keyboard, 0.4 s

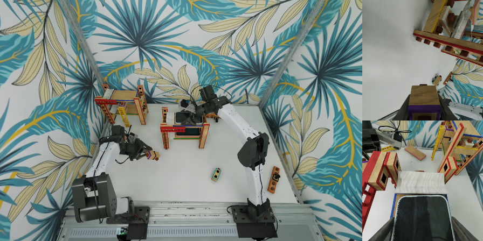R 21 655 544, -81 58 7, -1 -12 99, 74. L -163 753 390, 68 68 27, 57 -72 39, 31. Camera 896, 1 78 62, 100 -2 0

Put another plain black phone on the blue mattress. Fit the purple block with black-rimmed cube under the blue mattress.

R> r1 z19 L> x31
